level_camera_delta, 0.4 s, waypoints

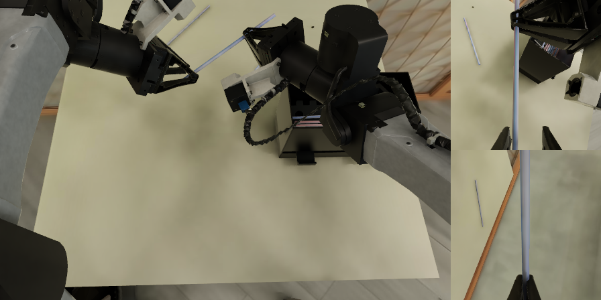R 50 404 370, -62 26 74, -31 -95 8, 5. L -53 411 301, 75 63 19, 48 -34 -81, 30. Camera 654, 2 92 38, 100 -2 0

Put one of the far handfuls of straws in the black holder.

R546511525474515492497 L463467498512489502501
